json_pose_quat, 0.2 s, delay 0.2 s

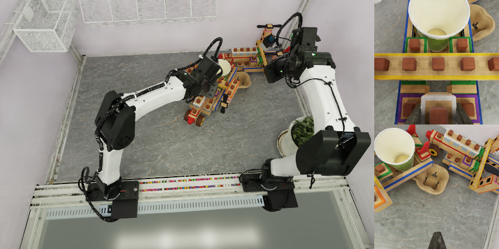R 363 -313 254, 63 14 -77, 40 -90 17, 0. L 374 -97 164, 58 -34 -74, -51 -86 -1, 31. Camera -163 7 844, 47 -1 -88, -6 -100 -2
{"right": {"position": [0.363, -0.313, 0.254], "rotation": [0.007, 0.913, 0.222, 0.343], "gripper": 0.000}, "left": {"position": [0.374, -0.097, 0.164], "rotation": [0.091, 0.899, -0.248, 0.348], "gripper": 0.031}}

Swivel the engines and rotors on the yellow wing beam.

{"right": {"position": [0.362, -0.313, 0.255], "rotation": [0.007, 0.913, 0.221, 0.342]}, "left": {"position": [0.373, -0.099, 0.164], "rotation": [0.096, 0.898, -0.249, 0.349], "gripper": 0.000}}
